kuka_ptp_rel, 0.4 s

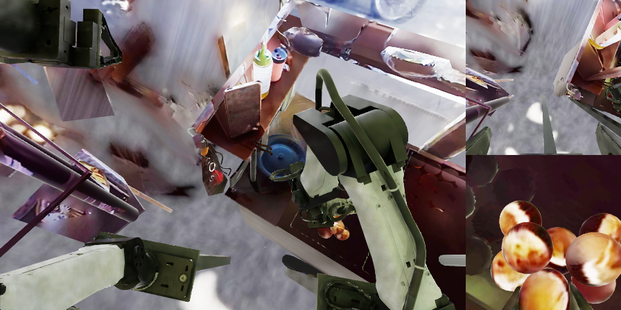R joints 30 153 48 6 21 111, 219 -170 36, 6 -37 -93, -98 -19 1, 40. L joints 13 78 98 -85 7 11, 274 273 582, 45 -2 -89, 1 -100 3, 92. Camera 61 4 829, 36 15 -92, 17 -98 -9

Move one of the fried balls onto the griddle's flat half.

R: PTP_REL {A1 0.00, A2 -6.66, A3 -2.28, A4 -2.96, A5 -0.11, A6 0.02}
R: GRIP(38.4)
